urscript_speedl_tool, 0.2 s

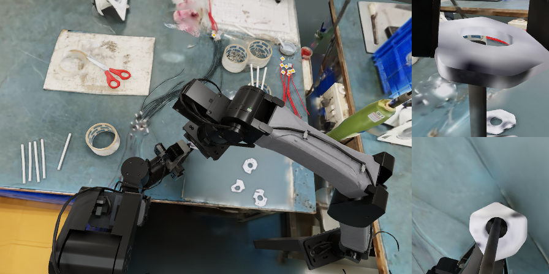R 54 576 235, -20 96 22, 74 29 -61, 30. L 44 653 247, 79 5 62, 61 13 -78, 7. Camera 744, 12 91 39, 99 -13 0

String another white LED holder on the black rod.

speedl(in_tool([0.000, 0.000, -0.003, -0.01, 0.00, 0.00]), a=5) # right
rq_move(188) # right
speedl(in_tool([0.000, 0.000, 0.000, 0.00, 0.00, 0.00]), a=5) # left
rq_move(255) # left
